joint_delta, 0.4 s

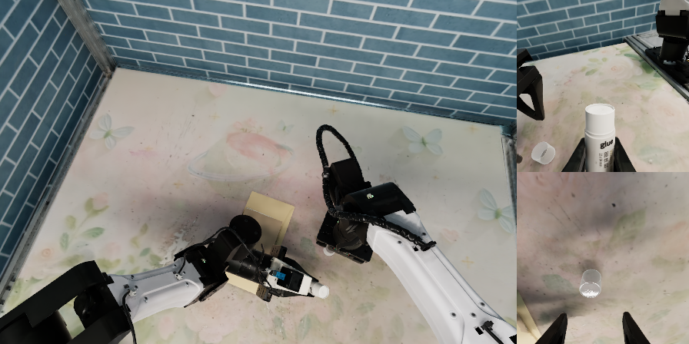R joints 28 116 92 -67 0 42, 335 -126 70, -1 0 -100, -24 -97 1, 48. L joints -40 111 47 37 54 31, 240 -76 92, -12 -95 -27, -98 16 -14, 24. Camera 159 6 763, 41 8 -91, 19 -98 0

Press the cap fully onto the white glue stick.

R507505522487502519501 L502488493496491503488
